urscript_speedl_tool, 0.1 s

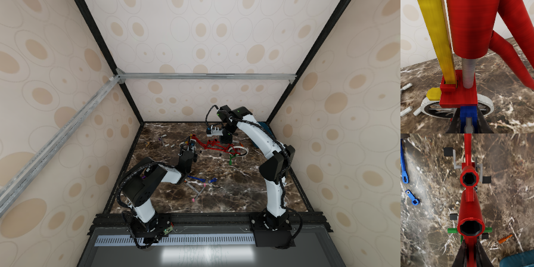R 137 592 434, -15 98 10, 18 -7 98, 12. L -58 672 452, 7 26 96, 97 22 -13, 13. Camera 793, 1 76 65, 100 -1 0

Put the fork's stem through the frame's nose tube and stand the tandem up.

speedl(in_tool([-0.011, 0.001, 0.006, -0.05, -0.02, -0.03]), a=5) # right
rq_move(255) # right
speedl(in_tool([0.000, 0.000, 0.000, 0.00, 0.00, 0.00]), a=5) # left
rq_move(255) # left
